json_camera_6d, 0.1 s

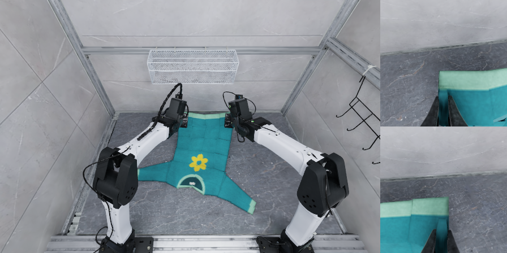R 209 -42 803, 7 -22 97, 100 7 -6, 11. L -56 -45 830, 5 -19 98, 99 10 -4, 12. Camera 799, 0 -64 -77
{"right": {"position": [0.209, -0.042, 0.803], "rotation": [0.058, -0.972, -0.228, 0.996, 0.073, -0.056], "gripper": 0.011}, "left": {"position": [-0.056, -0.045, 0.830], "rotation": [0.091, -0.977, -0.192, 0.994, 0.100, -0.035], "gripper": 0.012}}

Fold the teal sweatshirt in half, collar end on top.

{"right": {"position": [0.197, -0.114, 0.732], "rotation": [0.009, -0.892, -0.452, 1.000, 0.018, -0.016], "gripper": 0.000}, "left": {"position": [-0.067, -0.119, 0.739], "rotation": [0.032, -0.892, -0.450, 0.999, 0.033, 0.006], "gripper": 0.000}}
